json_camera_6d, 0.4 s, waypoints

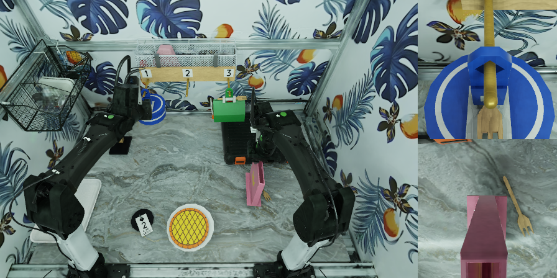R 175 76 822, -1 50 87, 100 7 -2, 21. L -248 -126 875, -1 -36 93, 100 -1 0, 48. Camera 898, 0 -63 -78
{"right": {"position": [0.175, 0.076, 0.822], "rotation": [0.068, -0.863, 0.500, 0.998, 0.065, -0.024], "gripper": 0.021}, "left": {"position": [-0.248, -0.126, 0.875], "rotation": [-0.009, -0.932, -0.362, 1.000, -0.010, 0.002], "gripper": 0.048}}

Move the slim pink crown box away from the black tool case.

{"right": {"position": [0.061, 0.058, 0.859], "rotation": [0.237, -0.859, 0.453, 0.969, 0.178, -0.169], "gripper": 0.015}, "left": {"position": [-0.248, -0.126, 0.875], "rotation": [-0.009, -0.932, -0.363, 1.000, -0.010, 0.002], "gripper": 0.048}}
